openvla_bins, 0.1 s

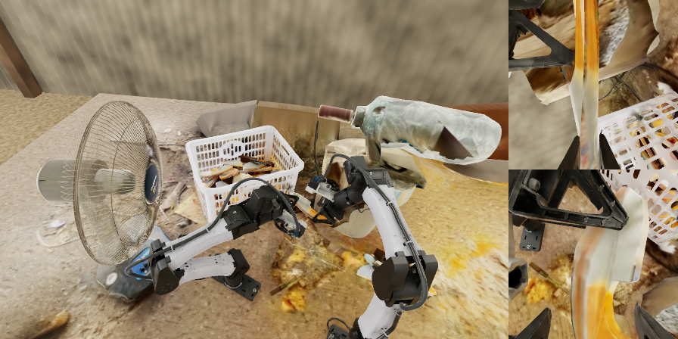R 214 141 862, -55 45 70, 42 -58 70, 70. L 140 107 897, 73 -20 65, -38 68 63, 14. Camera 951, 0 -74 -67

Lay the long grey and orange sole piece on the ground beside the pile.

127 129 130 128 128 128 193 128 128 128 128 128 128 0
